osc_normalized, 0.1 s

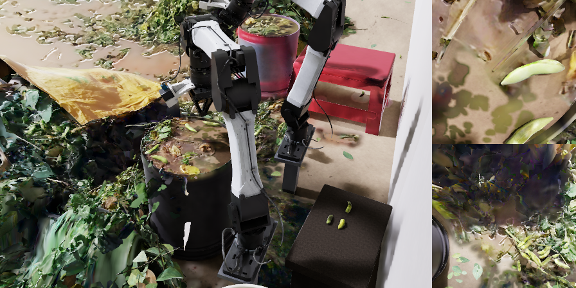R 273 -274 504, 47 0 -88, 0 -100 0, 95. L 236 -31 381, -2 2 -100, 67 -74 -3, 9. Camera -196 923 1048, 30 -74 -60, -93 -38 0

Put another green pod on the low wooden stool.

[0.000, 0.000, 0.000, 0.000, 0.000, 0.000, -1.00, 0.000, 0.000, 0.000, 0.000, 0.000, 0.000, 0.83]
